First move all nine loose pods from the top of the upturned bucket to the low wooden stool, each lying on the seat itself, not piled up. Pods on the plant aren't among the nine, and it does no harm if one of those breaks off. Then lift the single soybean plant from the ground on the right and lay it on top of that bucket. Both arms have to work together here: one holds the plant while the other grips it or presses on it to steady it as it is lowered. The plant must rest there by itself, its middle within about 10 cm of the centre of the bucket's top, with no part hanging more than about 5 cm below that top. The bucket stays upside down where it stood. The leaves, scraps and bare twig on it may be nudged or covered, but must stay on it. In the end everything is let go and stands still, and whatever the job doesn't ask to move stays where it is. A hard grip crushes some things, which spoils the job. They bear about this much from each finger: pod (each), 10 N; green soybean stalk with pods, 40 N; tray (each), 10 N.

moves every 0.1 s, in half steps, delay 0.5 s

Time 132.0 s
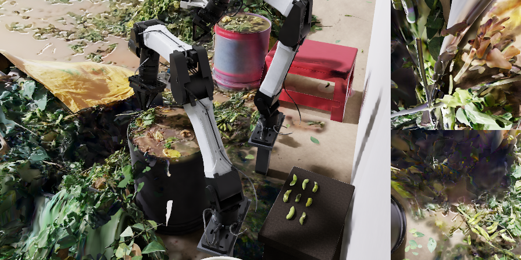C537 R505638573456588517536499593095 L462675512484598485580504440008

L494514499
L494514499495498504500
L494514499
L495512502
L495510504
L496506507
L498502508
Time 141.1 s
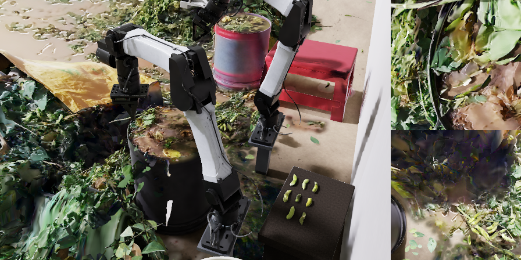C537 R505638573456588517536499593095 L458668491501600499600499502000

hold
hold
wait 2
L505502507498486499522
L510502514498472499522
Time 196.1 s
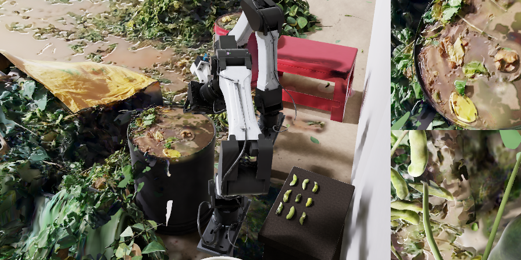C537 R538721596503600499579497438006 L498648471446575539584541536024

R498486504
R497486505
R496488507
R496492507
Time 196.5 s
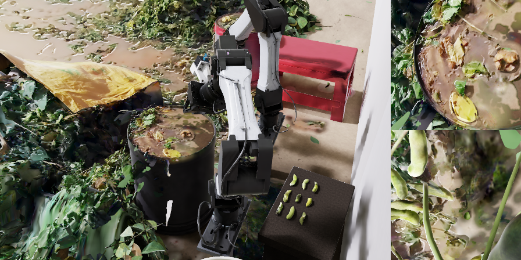C537 R539715594504600496579494439006 L498648471446575539584541536024

R498498504
hold
hold
hold
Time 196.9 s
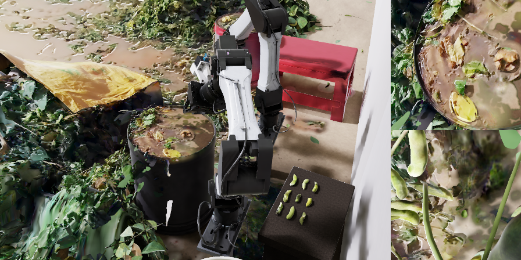C537 R539714594505600496579494439006 L498648471446575539584541536024

R499476502500498500500
R500452500500492500500
R498412499500484500500
R499386493500476500500
R499366479496466498500
R500358466493458496500
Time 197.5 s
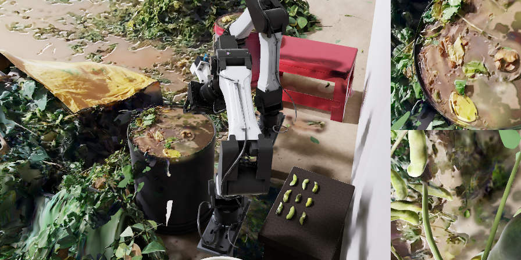C537 R539713594504600496579494439006 L498648471446575539584541536024

R496358451497450496500
R493360440503446499500
R486366427513442505500
R480370422524442510500
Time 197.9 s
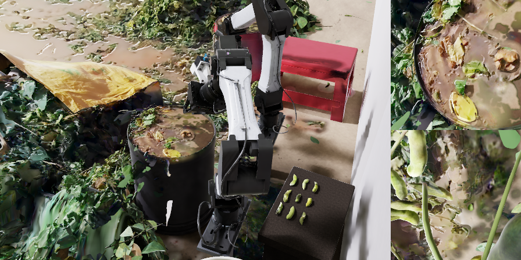C537 R538699597502600501582499443006 L498648471446575539584541536024

R468384414528440515500
R457392410529440518500
R443410402520438517500
R433422400514440516500
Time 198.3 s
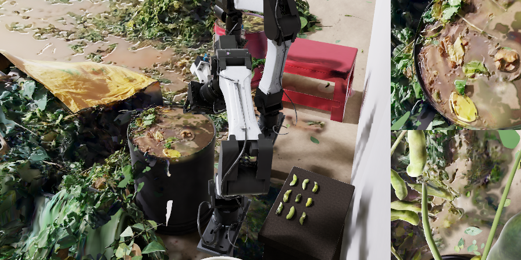C537 R535672592498600509594505466006 L498648471446575539584541536024

R426442391504440513500
R422454385498444512500
R418466380493448510500
R413474378488452505500
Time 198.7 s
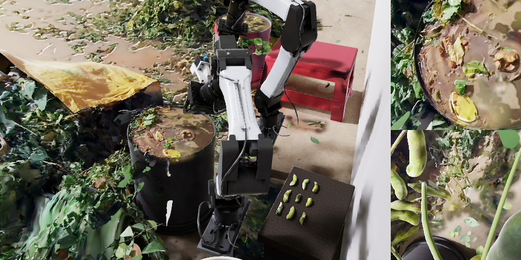C537 R529654579484596522598517496006 L498648471446575539584541536024

R407486375486456502500
R406492374487458500500
R407498370487462500500
R407498368487466500500
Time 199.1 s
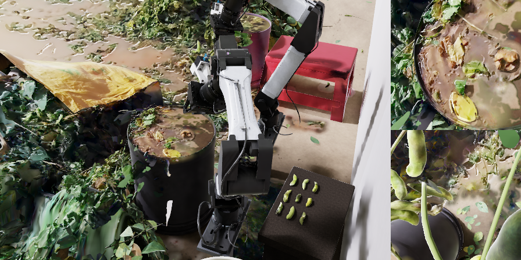C537 R519643559470594516591524533006 L498648471446575539584541536024

R412502375488472498500
R416502384489476499500
R433504408491484500500
R447504425491490500500
